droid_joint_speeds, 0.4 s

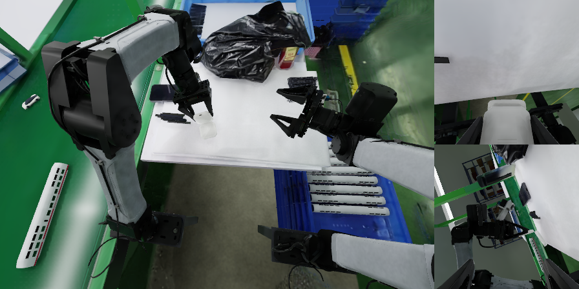R joints -6 91 34 31 -69 84, 345 -105 144, 41 90 -16, -36 0 -93, 78. L joints -10 124 105 -88 22 -19, 334 106 85, -34 -31 -89, 25 -94 23, 53. Camera 58 2 549, 37 10 -93, 12 -99 -6

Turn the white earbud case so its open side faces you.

[0.00, 0.00, 0.00, 0.00, 0.00, 0.00, 0.17, -0.10, 0.14, 0.01, 0.00, -0.22, -0.08, 0.51]
